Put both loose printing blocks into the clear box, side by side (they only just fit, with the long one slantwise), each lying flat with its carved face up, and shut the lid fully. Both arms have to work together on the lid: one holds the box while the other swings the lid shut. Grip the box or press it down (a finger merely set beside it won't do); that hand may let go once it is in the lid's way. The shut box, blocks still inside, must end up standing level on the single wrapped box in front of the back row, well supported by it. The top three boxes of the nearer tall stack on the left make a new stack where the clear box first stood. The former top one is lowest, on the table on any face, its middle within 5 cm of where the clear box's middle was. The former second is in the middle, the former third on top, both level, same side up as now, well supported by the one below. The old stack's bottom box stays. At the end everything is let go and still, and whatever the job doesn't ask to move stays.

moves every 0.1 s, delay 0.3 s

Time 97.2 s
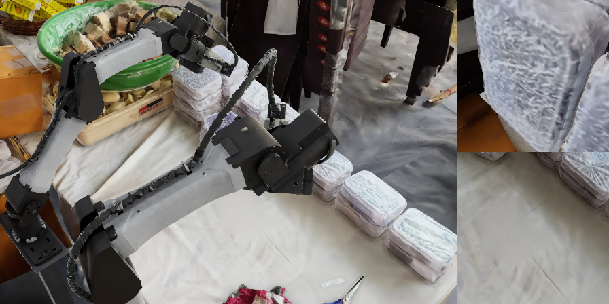C543 R520649397507571570600500490093 L484675538529565570452573452000

L502512502
L503512502
L503513502
L502512502
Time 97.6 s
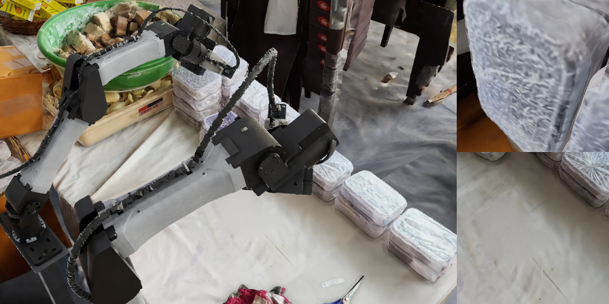C543 R520649397507571570600500490093 L485678539528565570452573452000

L502512502
L502513502
L502512502
L501515501
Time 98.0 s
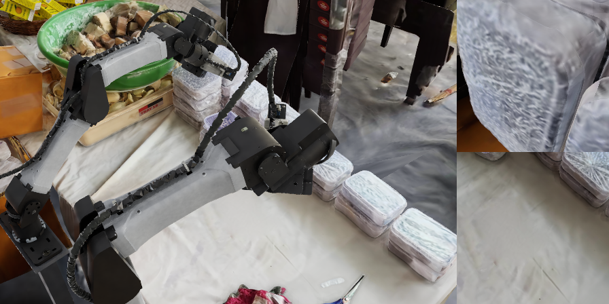C543 R520649397507571570600500490093 L485680539528566570451572451000

L501517500
L500519499
L499518498
L499515498
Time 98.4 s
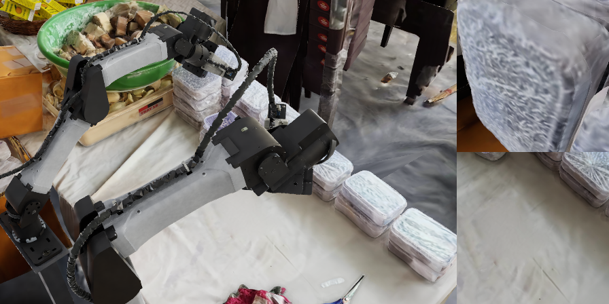C543 R520649397507571570600500490093 L486681540528565570452573452000

L498510497
L495511495
L500500500500500500500
hold
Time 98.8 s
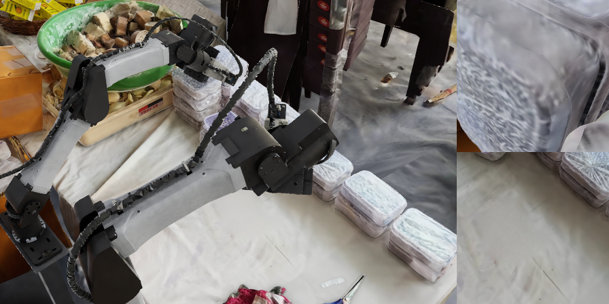C543 R520649397507571570600500490093 L487685541529565571452574452000

hold
L499504499
L499508499
L499507499
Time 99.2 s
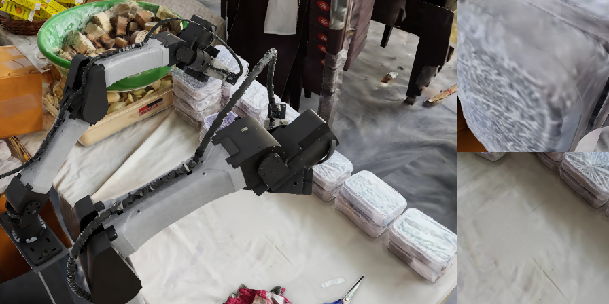C543 R520649397507571570600500491093 L487683541530562572454576454000

L499506499
L500503500
hold
hold
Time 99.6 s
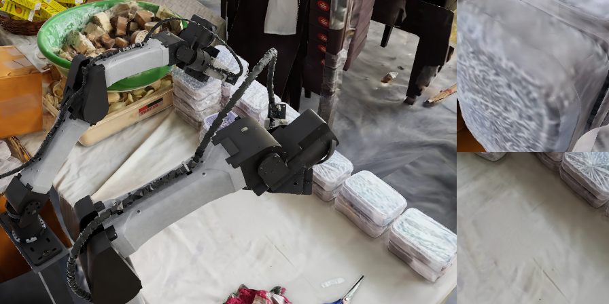C543 R520649397507571570600500491093 L487685541529564571453574452000

L497500496498499501500
L494500493495499503500
L491500490496499503500
L489501488497499502500
L487503487497499501500
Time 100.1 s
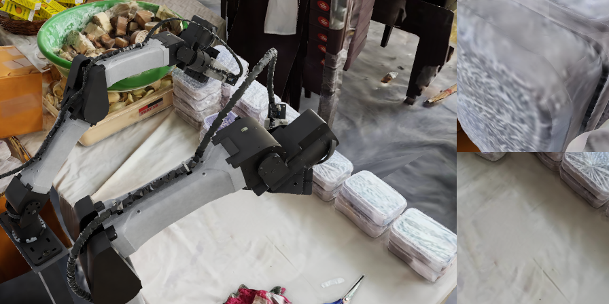C543 R520649397507571570600500491093 L486685541528565571452574452000

L484500484497499501500
L483501483497499501500
L482501483497499501500
L486500487497499501500
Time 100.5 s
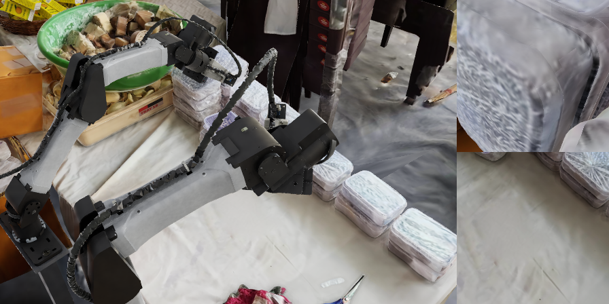C543 R520649397507571570600500491093 L485684539528565571452573452000

L489500490497499501500
L493501494497499501500
L495500495497499501500
L496497496497499501500
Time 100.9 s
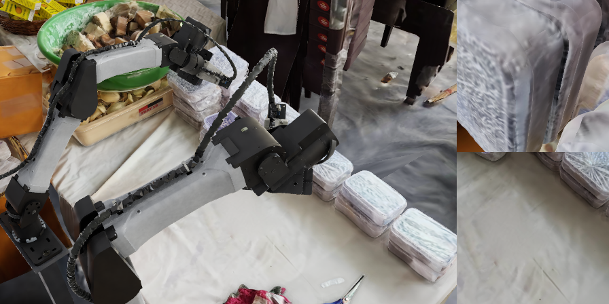C543 R520649397507571570600500491093 L482684537528565571452573451000

L498494497497499501500
L499488499
L500486500
L499483499
L498480498
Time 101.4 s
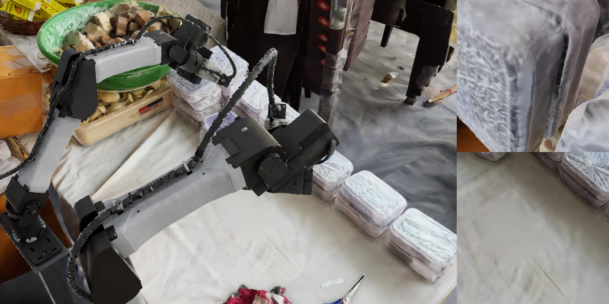C543 R520649397507571570600500491093 L482682537527566570451572451000

L493483491
L489489484498499500500
L483493474498498499500
L479480467501498496500
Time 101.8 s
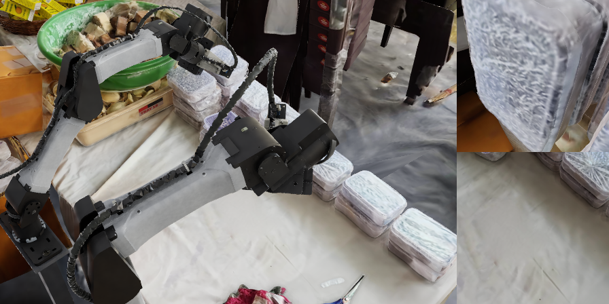C543 R520649397507571570600500491093 L483675537528565571452573451000

L480463466506498491500
L485455468509498487500
L492460476509498488500
L494471482508498489500
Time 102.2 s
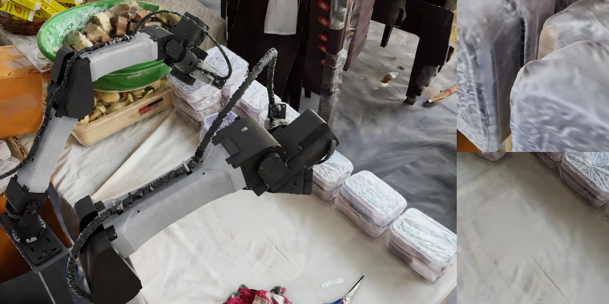C543 R520649397507571570600500491093 L476682530522572565448565445000

L495480485507498491500
L493485484505498492500
L494481485505498492500
L496476489506498492500
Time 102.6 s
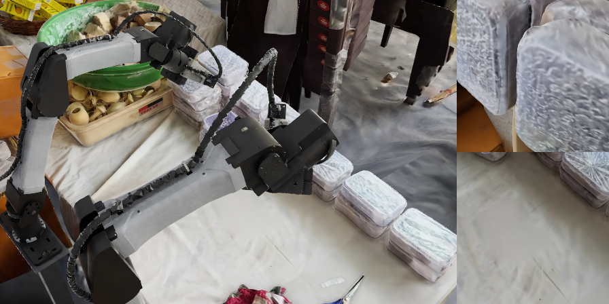C543 R520649397507571570600500491093 L472676522526567569452571449000

L496476490506498492500
L496478490505498493500
L495481488504498493500
L495481488504498493500
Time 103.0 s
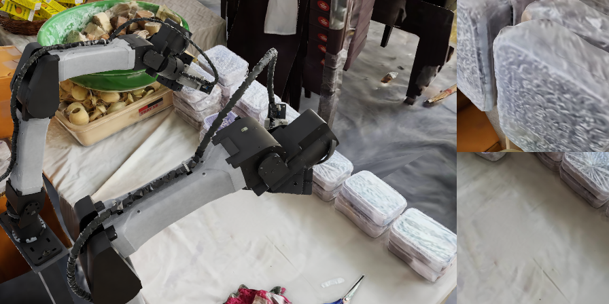C543 R520649397507571570600500491093 L470677519527566570454573450000

L496481489504499493500
L498480492504499493500
L499481494504499494500
L499482495504499494500
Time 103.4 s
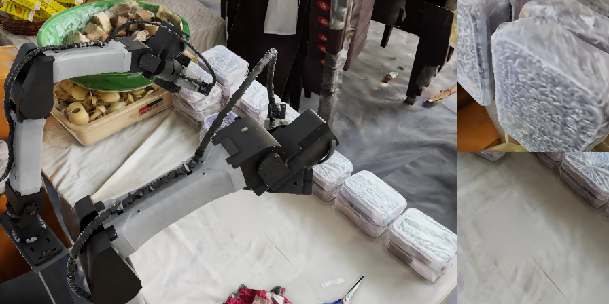C543 R520649397507571570600500491093 L469677517527565571455574450000

L499483494503499495500
L499483494503499495500
L499483496503499495500
L499488498502499497500
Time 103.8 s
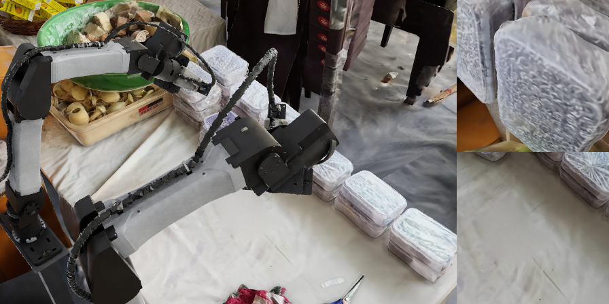C543 R520649397507571570600500491093 L468676516528564572456575450000

L499497500
L500503500
L501504500
L501504500
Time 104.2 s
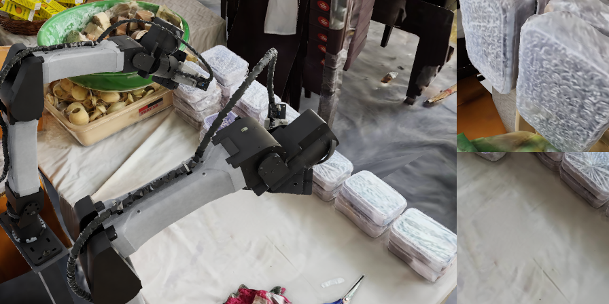C543 R520649397507571570600500491093 L468671515530560574460578453000

L501504500
L500504500
L500504500
L500504500
L500504500
L500504500
L500504500
L500504500
L500504500
L500503500
L500503501
L501503500
L501501500
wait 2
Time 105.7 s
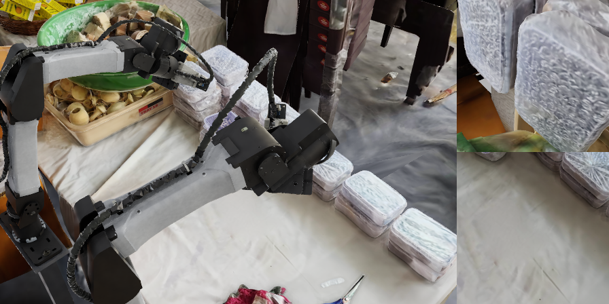C543 R520649397507571570600500491093 L468671515530561574459578452000

hold
L497501499503502496540
L493503497506504493540
L487504494510506489540
L486491494515509483537
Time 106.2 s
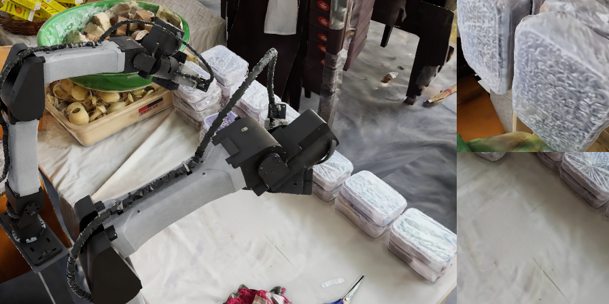C543 R520649397507571570600500491093 L468672515529561574459578452015

L487477498520510476529
L489471501523511473512
L495473502525513472500
L498476502525514472500
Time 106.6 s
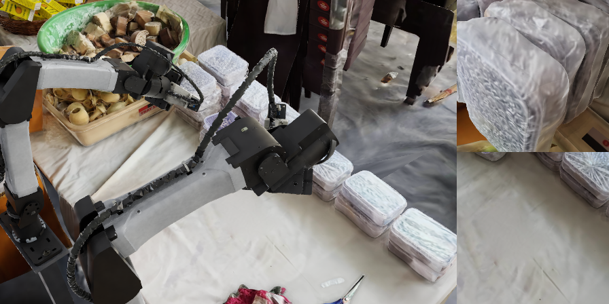C543 R520649397507571570600500491093 L461684510536557574461581457075

L502479505526514472500
L504480507527514472500
L509485510526514473500
L510491511525513475500
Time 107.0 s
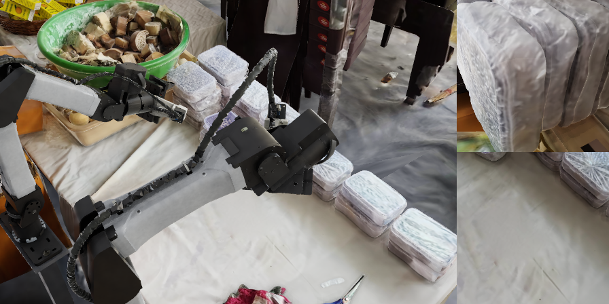C543 R520649397507571570600500491093 L456689510552537577475593472076

L514483513522511480500
L514473514519508483500
L512465510515506487500
L511464512513504489500
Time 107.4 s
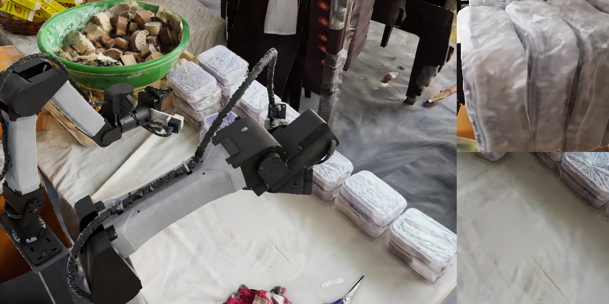C543 R520649397507571570600500491093 L458697514563519576488598485076

L509474511509502493500
L507485512505501495500
L505490510503501497500
L504491509503501497500
